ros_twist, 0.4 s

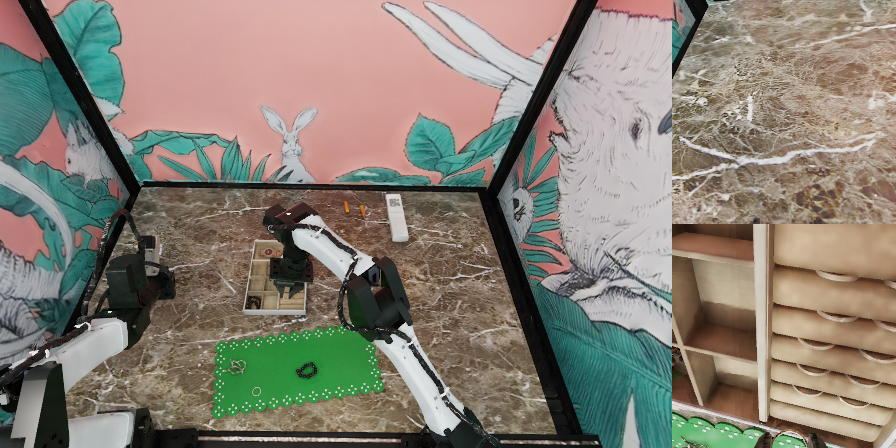R 336 55 53, -23 22 -95, 6 -97 -24, 18. L 358 351 118, 82 17 -55, 13 -99 -12, 24. Camera -111 -60 884, 63 -1 -78, 1 -100 2

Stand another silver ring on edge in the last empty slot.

right_twist: {linear: {x: -0.006, y: -0.004, z: -0.039}, angular: {x: -0.06, y: 0.08, z: 0.00}}
right_gripper: {position: 0.013}
left_twist: {linear: {x: 0.000, y: 0.000, z: 0.000}, angular: {x: 0.00, y: 0.00, z: 0.00}}
left_gripper: {position: 0.024}
